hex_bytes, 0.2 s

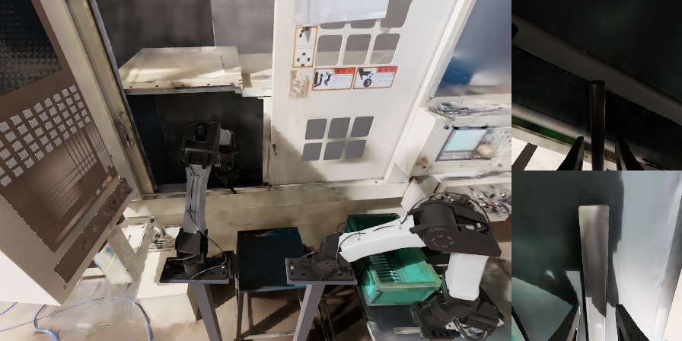R 518 874 292, 4 100 1, -1 1 -100, 34. L -127 731 831, -2 100 5, 84 -1 55, 31. Camera 890, 0 62 78, 100 0 0

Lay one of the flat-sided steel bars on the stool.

7F17FC7F88087FA7FCFFF800800800800800800ADC
